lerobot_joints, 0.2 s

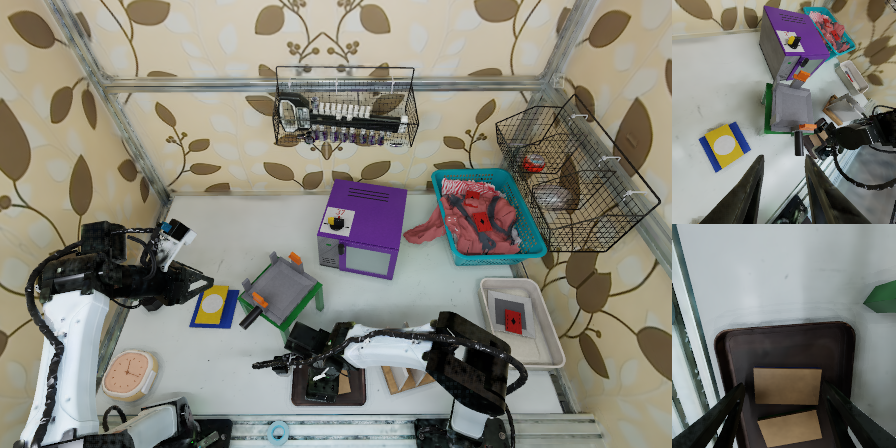R joints 67 101 57 -35 -5 -18, 118 14 18, 0 24 -97, 100 -7 -2, 75. L joints 13 66 77 -79 44 32, 242 240 283, 41 -61 -67, -56 -75 34, 40. Camera -123 -40 907, 63 1 -78, 0 -100 -1
{"right_j1.pos": 66.8, "right_j2.pos": 100.6, "right_j3.pos": 57.4, "right_j4.pos": -35.0, "right_j5.pos": -4.9, "right_j6.pos": -17.9, "right_grip.pos": 80, "left_j1.pos": 12.7, "left_j2.pos": 66.3, "left_j3.pos": 77.0, "left_j4.pos": -79.4, "left_j5.pos": 44.0, "left_j6.pos": 31.9, "left_grip.pos": 42}

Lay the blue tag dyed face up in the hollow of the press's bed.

{"right_j1.pos": 66.6, "right_j2.pos": 100.7, "right_j3.pos": 56.6, "right_j4.pos": -33.2, "right_j5.pos": -4.3, "right_j6.pos": -17.3, "right_grip.pos": 81, "left_j1.pos": 12.7, "left_j2.pos": 66.3, "left_j3.pos": 77.0, "left_j4.pos": -79.4, "left_j5.pos": 44.0, "left_j6.pos": 31.9, "left_grip.pos": 43}
